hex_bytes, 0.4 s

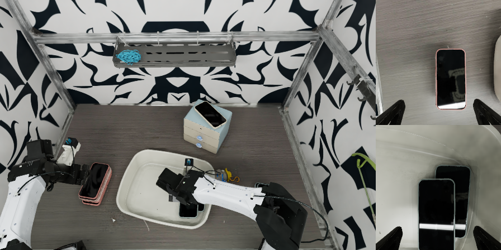R 8 817 327, 6 91 40, 100 -4 -6, 89. L -404 751 376, 5 88 47, 99 3 -16, 90. Camera 910, 0 78 62, 100 0 0

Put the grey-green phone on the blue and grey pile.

7CD7D586D8097FD7F7000800800800800800800012
